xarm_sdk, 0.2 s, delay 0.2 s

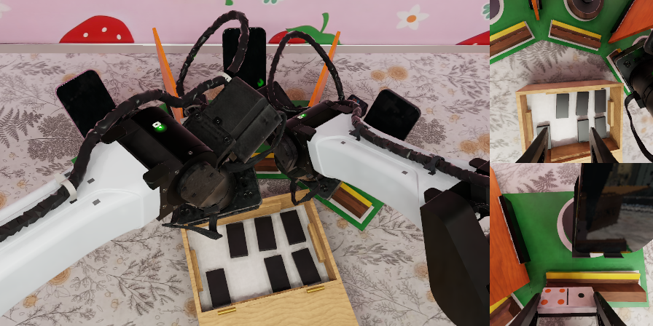R 434 -118 58, 42 -32 -85, -66 -75 -4, 53. L 318 33 176, 36 -14 -92, 17 -96 21, 41. Camera 6 7 759, 53 0 -85, 0 -100 0
right.set_servo_cartesian([434.5, -117.8, 58.1, -177.0, -32.1, -43.2])
right.set_gripper_position(473)
left.set_servo_cartesian([318.2, 32.9, 175.8, 167.0, -19.0, 14.4])
left.set_gripper_position(367)

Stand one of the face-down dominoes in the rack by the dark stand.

right.set_servo_cartesian([444.3, -119.8, 65.7, -175.5, -35.8, -45.1])
right.set_gripper_position(377)
left.set_servo_cartesian([321.6, 46.5, 176.9, 175.5, -12.9, 8.7])
left.set_gripper_position(368)
